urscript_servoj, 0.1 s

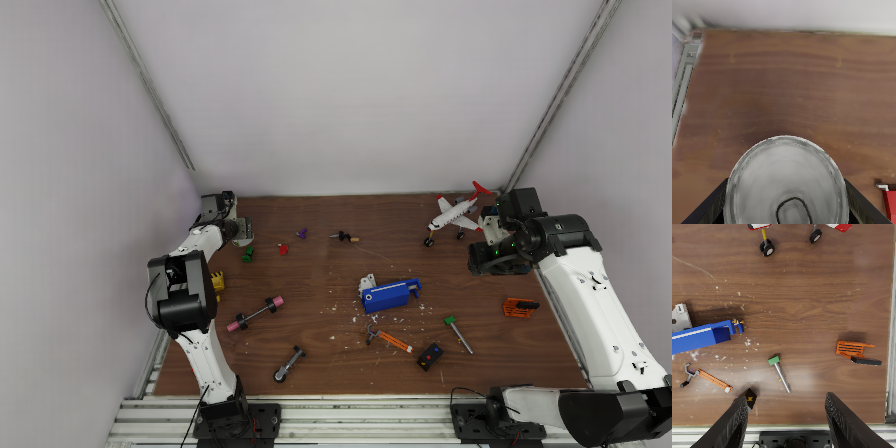R joints 6 76 88 -80 2 5, 275 -279 251, 35 1 -94, 1 -100 0, 61. L joints 10 115 83 -17 6 6, 528 393 95, 66 3 -75, 5 -100 0, 74. Camera -110 37 879, 64 3 -77, 1 -100 -4
servoj([0.1035, 1.3349, 1.5385, -1.3927, 0.0335, 0.0914]) # right
rq_move(86) # right
servoj([0.1799, 2.0065, 1.4559, -0.2955, 0.0990, 0.1033]) # left
rq_move(49) # left

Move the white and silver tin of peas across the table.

rq_move(89) # right
servoj([0.2487, 2.2127, 1.7646, -0.3547, 0.1791, 0.1831]) # left
rq_move(78) # left
